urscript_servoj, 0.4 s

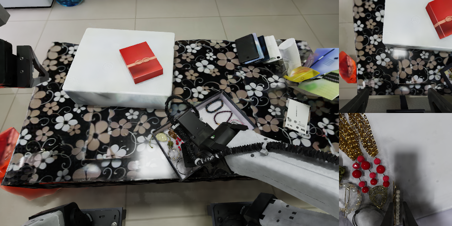R joints 41 80 35 -36 7 32, 183 -96 20, 20 1 -98, 15 -99 2, 12. L joints 14 77 94 -81 7 13, 279 277 300, 45 -1 -89, -1 -100 1, 84. Camera 52 0 566, 46 -3 -89, -4 -100 2
servoj([0.7237, 1.3886, 0.6028, -0.6266, 0.1220, 0.5652]) # right
rq_move(223) # right
servoj([0.2391, 1.3437, 1.6456, -1.4208, 0.1223, 0.2223]) # left
rq_move(27) # left

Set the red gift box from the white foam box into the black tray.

servoj([0.7073, 1.2703, 0.8355, -0.9600, 0.1015, 0.5415]) # right
rq_move(226) # right
servoj([0.2016, 1.3857, 1.5026, -1.1817, 0.2693, 0.4238]) # left
rq_move(49) # left
